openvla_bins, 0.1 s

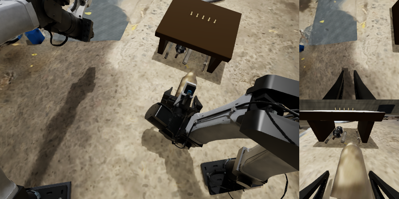R 129 -20 588, 31 -68 66, 93 36 -7, 94. L -222 -237 551, 10 -17 98, 96 28 -4, 23. Camera 745, 7 -40 -92

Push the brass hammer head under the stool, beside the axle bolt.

128 128 128 127 128 127 254 128 128 128 128 128 128 65
